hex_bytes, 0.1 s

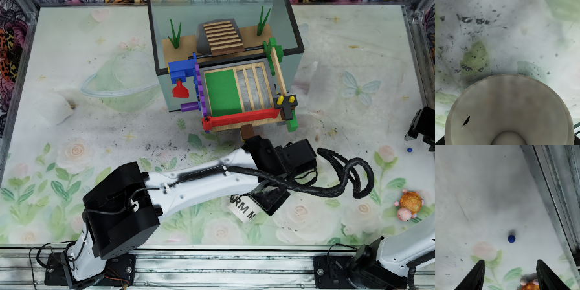R 475 783 292, 0 100 1, 86 1 -50, 57. L 82 798 179, 5 100 4, 71 -1 -70, 79. Camera 844, -1 94 34, 100 2 0

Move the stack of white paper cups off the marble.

80080080080080080067C800800800800800800182
